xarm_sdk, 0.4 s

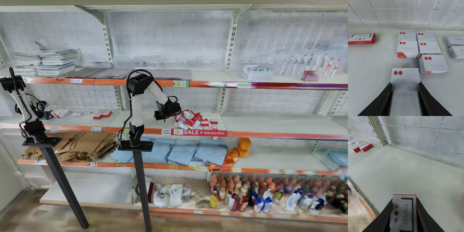R 284 -402 77, 66 54 -52, 57 -81 -12, 39. L 298 493 28, 79 0 -61, 2 -100 3, 44. Camera -758 -599 666, 87 6 -49, 7 -100 0
right.set_servo_cartesian([284.4, -402.5, 77.5, -167.3, -57.8, 24.0])
right.set_gripper_position(348)
left.set_servo_cartesian([298.5, 493.2, 28.2, 176.9, -52.2, 3.6])
left.set_gripper_position(399)

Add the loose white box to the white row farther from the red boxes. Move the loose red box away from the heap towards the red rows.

right.set_servo_cartesian([299.1, -347.5, 83.6, -175.5, -53.9, 34.1])
right.set_gripper_position(0)
left.set_servo_cartesian([307.6, 496.2, 40.9, 178.8, -55.3, 2.2])
left.set_gripper_position(0)
